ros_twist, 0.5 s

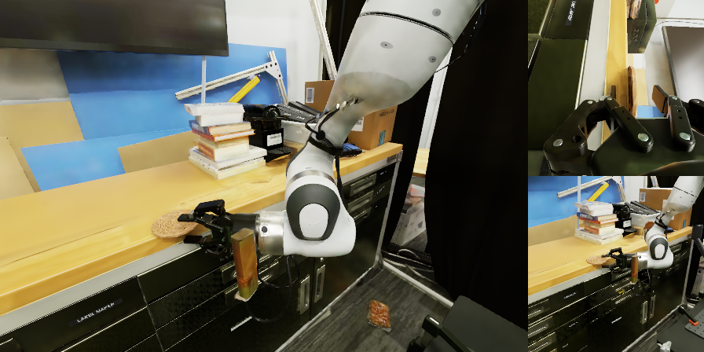R 577 280 348, 66 75 -1, 0 2 100, 55. Camera 158 338 626, 78 -50 -38, -55 -83 -4

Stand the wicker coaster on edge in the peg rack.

twist: {linear: {x: 0.000, y: 0.000, z: 0.001}, angular: {x: 0.00, y: 0.00, z: -0.01}}
gripper: {position: 0.055}
